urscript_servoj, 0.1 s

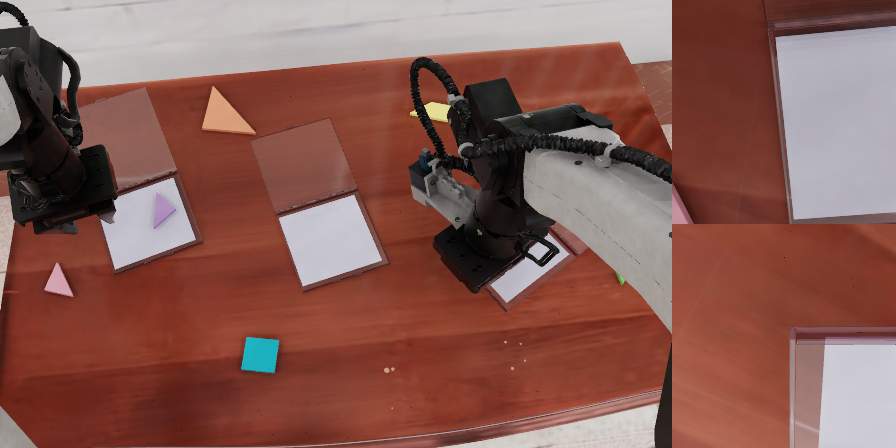R joints 14 96 64 -57 0 -22, 283 -158 66, 2 1 -100, 60 -80 0, 2. L joints 9 107 78 -59 0 -11, 344 282 70, 3 0 -100, 33 -94 1, 38. Camera 4 -2 705, 46 0 -89, 0 -100 0
servoj([0.2492, 1.6795, 1.1191, -0.9939, -0.0030, -0.3893]) # right
rq_move(249) # right
servoj([0.1508, 1.8607, 1.3553, -1.0313, -0.0006, -0.1908]) # left
rq_move(151) # left

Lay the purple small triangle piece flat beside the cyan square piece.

servoj([0.2789, 1.7265, 1.1450, -0.9916, 0.0008, -0.1685]) # right
rq_move(255) # right
servoj([0.0601, 1.9480, 1.4967, -1.1241, -0.0015, -0.1431]) # left
rq_move(148) # left
